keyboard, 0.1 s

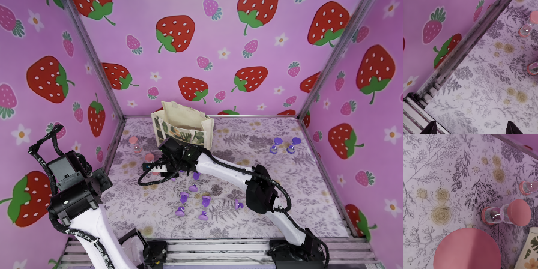R -181 738 410, -62 76 20, -18 -38 91, 35. L -358 578 272, -39 77 51, 79 -1 61, 61. Camera 880, 0 77 64, 100 0 0

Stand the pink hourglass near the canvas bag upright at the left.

R> a15 f1 w1 k2 e3 j4 x35
